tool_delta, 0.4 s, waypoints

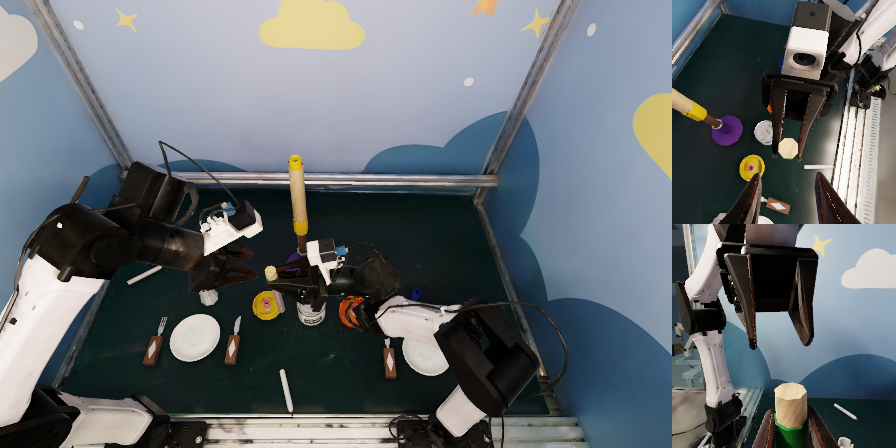R -101 563 336, -96 -26 -12, -12 -1 99, 22. L -138 502 325, 70 68 22, 29 1 -96, 42. Camera 885, 2 77 64, 100 -2 0

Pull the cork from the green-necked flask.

R500500500500500500490 L499500546500498499499
